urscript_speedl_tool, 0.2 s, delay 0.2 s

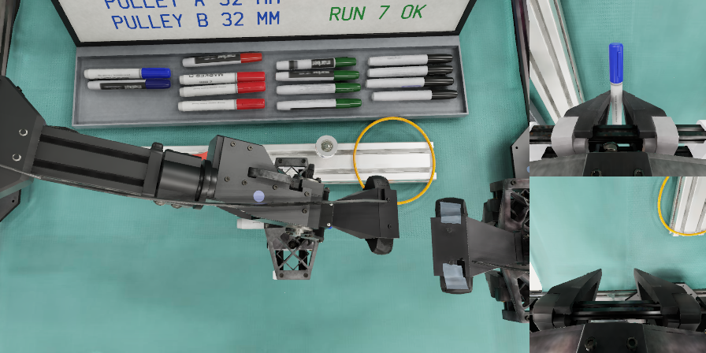R 281 558 16, 2 100 1, 0 -1 100, 46. L 26 628 57, -4 100 1, 0 1 -100, 13. Camera 681, -1 98 20, 100 1 0

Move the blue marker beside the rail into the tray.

speedl(in_tool([0.000, 0.000, 0.000, 0.00, 0.00, 0.00]), a=5) # right
rq_move(77) # right
speedl(in_tool([0.002, 0.000, 0.003, 0.00, 0.00, 0.00]), a=5) # left
rq_move(255) # left
